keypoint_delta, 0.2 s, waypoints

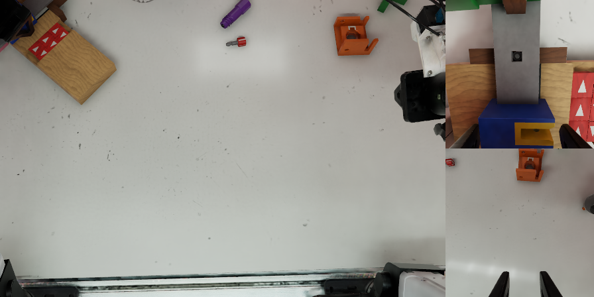R 306 652 300, -7 91 41, 99 0 15, 30. L -354 790 503, 16 96 24, 76 3 -65, 72. Camera 854, 4 95 31, 100 -4 0

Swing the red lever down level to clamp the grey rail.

R500500500496500499504500501 L500500500469499527530501475
